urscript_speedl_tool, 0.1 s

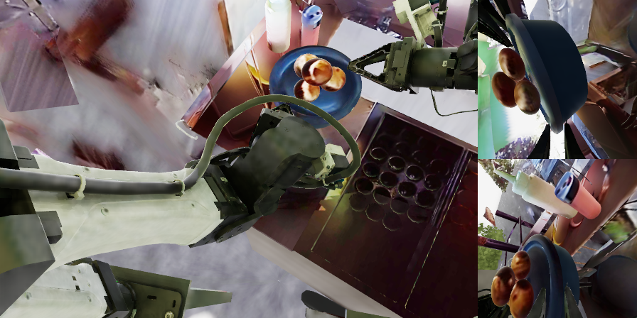R 157 481 354, -81 42 40, 55 79 28, 17. L 30 483 272, 23 46 86, -35 86 -37, 12. Camera 827, -8 92 38, 100 9 0

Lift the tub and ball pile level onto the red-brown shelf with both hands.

speedl(in_tool([0.032, -0.027, 0.100, 0.04, -0.03, -0.06]), a=5) # right
rq_move(217) # right
speedl(in_tool([-0.094, 0.022, 0.032, 0.01, -0.06, -0.02]), a=5) # left
rq_move(231) # left
